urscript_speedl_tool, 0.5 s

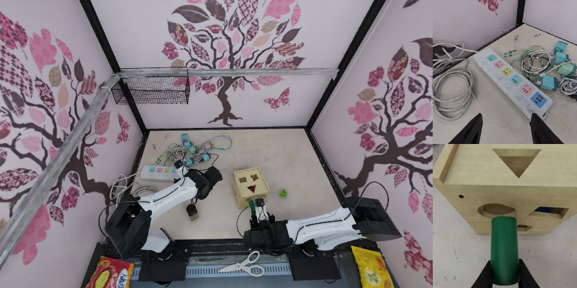R 169 801 273, -14 61 78, 98 -3 21, 28. L -172 706 405, -61 48 63, 72 1 70, 52. Camera 884, -1 76 65, 100 1 0

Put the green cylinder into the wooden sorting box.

speedl(in_tool([0.000, 0.000, 0.001, 0.00, 0.00, 0.00]), a=5) # right
rq_move(255) # right
speedl(in_tool([0.000, 0.000, 0.000, 0.00, 0.00, 0.00]), a=5) # left
rq_move(114) # left
